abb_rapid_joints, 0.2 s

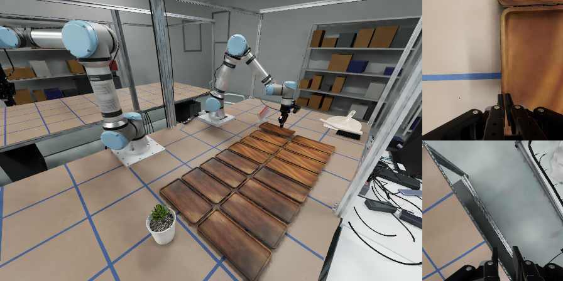R joints -49 -89 88 -89 -89 -19, -286 -799 349, 0 -1 -100, -86 50 -1, 22. L joints -59 -109 -114 -43 89 33, 525 533 46, 0 -1 -100, 0 -100 1, 6. Camera 958 -691 592, -61 62 -50, 72 70 0
T_ROB_R: MoveAbsJ [-49.1,-88.8,88.5,-89.2,-88.6,-18.6], vmax, fine, tool0;
T_ROB_R: g_MoveTo 21.8;
T_ROB_L: MoveAbsJ [-58.5,-109.4,-114.1,-43.5,88.5,32.7], vmax, fine, tool0;
T_ROB_L: g_MoveTo 6.1;

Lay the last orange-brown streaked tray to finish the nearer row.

T_ROB_R: g_MoveTo 22.3;
T_ROB_L: MoveAbsJ [-58.4,-109.6,-114.2,-43.3,88.5,32.8], vmax, fine, tool0;
T_ROB_L: g_MoveTo 0.0;
